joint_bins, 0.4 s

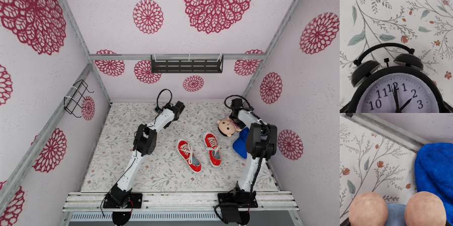R joints -7 119 90 -38 28 49, 468 -440 88, 31 -51 -80, -88 -48 -3, 74. L joints -33 145 132 -65 -34 -87, 497 96 68, 45 38 -81, 80 -57 17, 83. Camera -122 57 890, 64 0 -77, 0 -100 0

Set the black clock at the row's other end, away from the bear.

128 128 127 130 128 127 92 128 127 124 131 128 128 115
